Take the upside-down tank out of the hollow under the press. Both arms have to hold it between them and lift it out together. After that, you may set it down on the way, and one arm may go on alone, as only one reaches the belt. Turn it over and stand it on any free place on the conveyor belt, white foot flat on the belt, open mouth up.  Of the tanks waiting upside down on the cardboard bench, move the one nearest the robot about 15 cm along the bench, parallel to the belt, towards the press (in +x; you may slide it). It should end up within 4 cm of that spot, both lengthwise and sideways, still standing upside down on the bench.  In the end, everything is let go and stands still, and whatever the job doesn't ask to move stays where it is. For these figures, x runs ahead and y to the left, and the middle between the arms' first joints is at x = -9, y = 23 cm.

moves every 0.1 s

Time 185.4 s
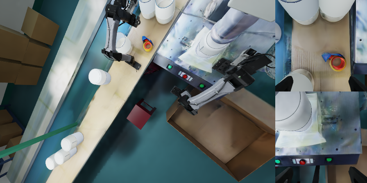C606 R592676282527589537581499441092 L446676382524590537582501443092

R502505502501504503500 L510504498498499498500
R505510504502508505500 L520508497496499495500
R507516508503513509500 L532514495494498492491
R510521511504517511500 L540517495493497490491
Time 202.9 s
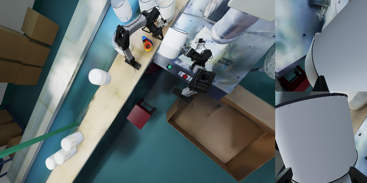C606 R534708332421501561526591533092 L499712355562557446547418467000

R480485505539490476500 L497482481503517472500
R480485505540491476500 L498483482503517472500
R480487505539491477500 L498483482503516472500
R480489506538491478500 L498485482504516473500
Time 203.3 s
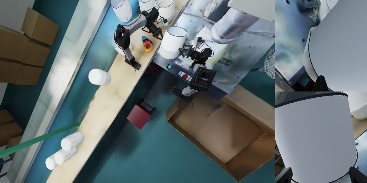C606 R533708333418500557539574555092 L498712356564555446526418448000

R481490506538492478500 L498486481504516473500
R482490506538492478500 L499486481505516473500
R482491505538493479500 L499486481505516472500
R482493506537493479500 L500486482506516472500
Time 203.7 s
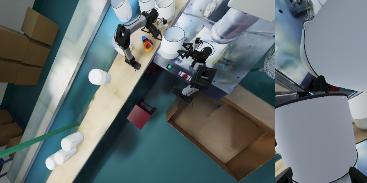C606 R532710333415500553546552572092 L497714355564554445506426433000

R483497507537494479500 L501488483506516471500
R483499507538495479500 L501489483506516471500
R484503507536495481500 L501491482504514473500
R484505507534496483500 L501492481503513474500
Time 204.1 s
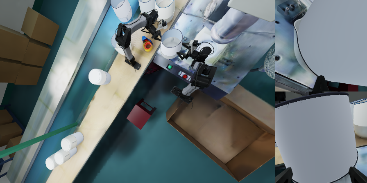C606 R531715333413501550548529583092 L496718356564554445484439422000

R485503507530496485500 L502492481500511478500
R486499508528498487500 L502492482497509481500
R486495508525498489500 L502492482494507485500
R486496508522499490500 L501493482492505487500
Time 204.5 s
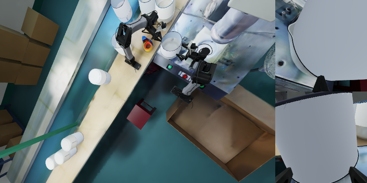C606 R531721333413501549548518586092 L496721356564553445473449418000

R486491508520499491500 L501490481490504489500
R486491508518499492500 L500489481489503490500
R486494507518498492500 L500492481489503492500
R486496507518498492500 L500494481489503493500
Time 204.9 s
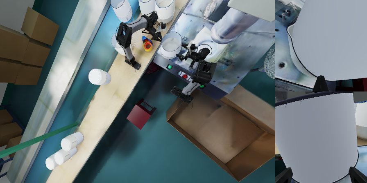C606 R531721333413501549548516586092 L497722356566552445471451418000

R486499507517498493500 L499496481489503494500
R485501507516499493500 L498498480488503495500
R485502506514499494500 L498500479488503496500
R484501506513499494500 L498500479489502497500
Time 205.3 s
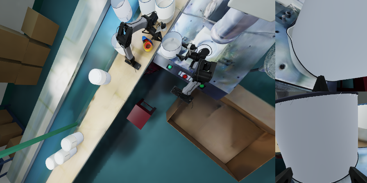C606 R532722333413500548548512587092 L497722356567550445469451418000

R484501505512498494500 L497500480489502497500
R484501505511498495500 L497500480490503498500
R484501505511498495500 L497500480490503499500
R484501506511499495500 L497500480490503499500
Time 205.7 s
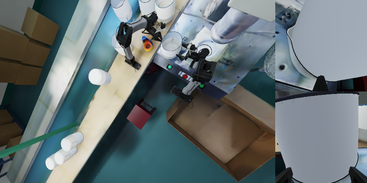C606 R532722333412500548548511587092 L497722356568549445469451419000

R484501505510499495500 L497500480490503499500
R484500505510499495500 L497500480490503499500
R484500505510499495500 L497500480490503499500
R488500504508499496500 L497500484492502499500
R492500502506499497500 L496500488494502499500
R496500501505499498500 L495500492495501499500
R500500500503500498500 L494500496497501500500
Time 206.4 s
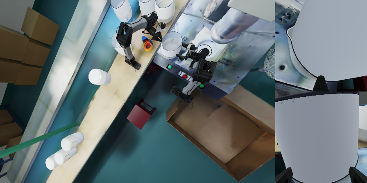C606 R532722333412500548548510587092 L497722356568549445468452418000

R503500499502500499500 L494500499498500500500
R506500497500500500500 L493499503499500500500
R509495495500503498500 L490490506500498502514
R513490493500507496500 L486481508500496504507
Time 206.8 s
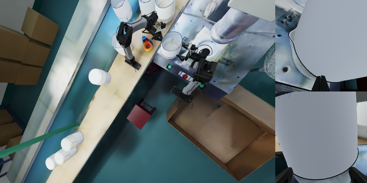C606 R533724332413501549548516586092 L498721358568549446466455417006

R516483492501511493500 L480471509500493506506
R517477492503513490500 L474463510500491508500
R518480494502514489500 L471456509501489509507
R518486494500515490500 L471452508501488510506
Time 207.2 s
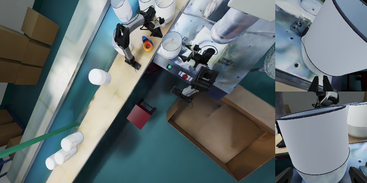C606 R538717329418506557557515581092 L495712363571553454472461412011

R517491494499514490500 L472454505501487512510
R516492494499514490500 L473457504501485514507
R512493497501510491500 L477459502503483516512
R508496498502507493500 L480461501505480517508
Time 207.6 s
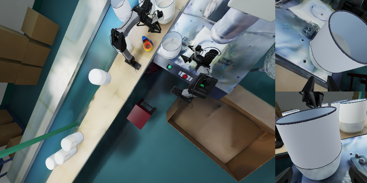C606 R541714327424512564565516574092 L493699368573561468486468406025

R505498500503504494500 L486467498507478517513
R504498501504503494500 L492473494508478517509
R503495502506503494500 L499482492509478517514
R504494502507502493500 L504486496512476516509
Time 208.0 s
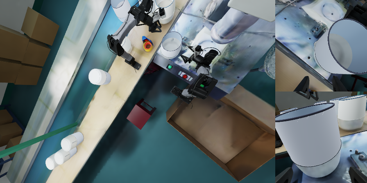C606 R542716326425515565567518572092 L495691365567572485504476403042

R503493502507502494500 L509491498515475515513
R503492502507501495500 L511492500517474513509
R502494502505501497500 L504491506514478509505
R501497501503500498500 L502490510514479506508
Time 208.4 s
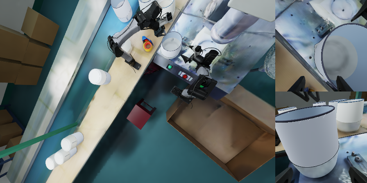C606 R542714327427514567568512572092 L503692360558581502519489402054

R500498501 L501490512513481505508
L503492509513483505500
L503493507511485505500
L499497511509487504500
